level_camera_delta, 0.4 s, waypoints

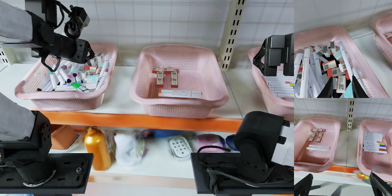R 258 191 352, -2 54 84, 100 1 2, 92. L -193 287 585, 31 57 77, 92 4 -40, 29. Camera 425, -1 62 78, 100 2 0

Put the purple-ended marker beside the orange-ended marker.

R500500500500500500501 L417512528496465499501
